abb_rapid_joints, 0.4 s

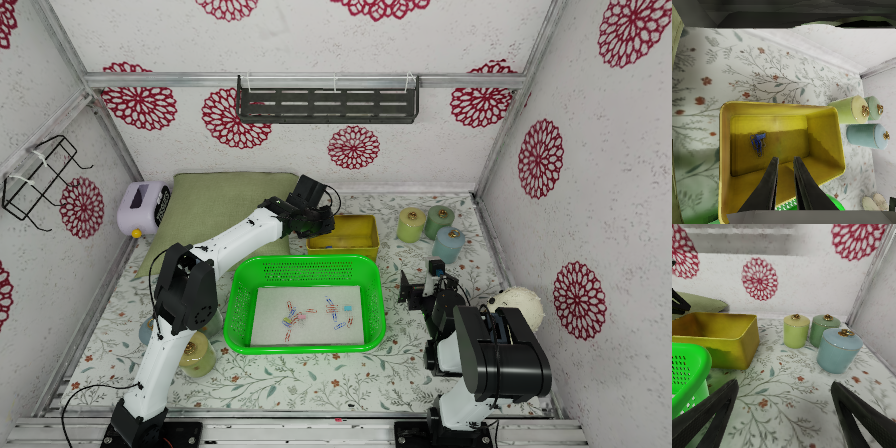R joints -2 91 8 72 -7 0, 352 -299 116, 98 8 -17, 8 -100 0, 93. L joints -36 136 121 -36 1 -42, 498 -56 135, 54 -38 -75, -4 -90 43, 19. Camera -143 -77 861, 67 0 -75, 0 -100 1
T_ROB_R: MoveAbsJ [-2.1,91.3,8.3,71.9,-6.8,-0.5], vmax, fine, tool0;
T_ROB_R: g_MoveTo 93.4;
T_ROB_L: MoveAbsJ [-35.7,135.5,121.4,-36.0,0.5,-41.7], vmax, fine, tool0;
T_ROB_L: g_MoveTo 19.0;

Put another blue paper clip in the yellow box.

T_ROB_L: MoveAbsJ [-36.0,134.9,122.3,-37.7,0.9,-40.6], vmax, fine, tool0;
T_ROB_L: g_MoveTo 20.0;
